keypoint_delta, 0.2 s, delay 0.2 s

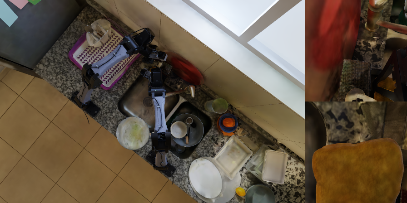R 40 1223 244, 10 85 52, 46 -51 73, 50. L 39 1124 309, 68 67 -30, -39 -1 -92, 0. Camera 1473, 0 100 7, 100 0 0

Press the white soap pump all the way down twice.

R500500501520479529484519471 L504512501499501500499501501
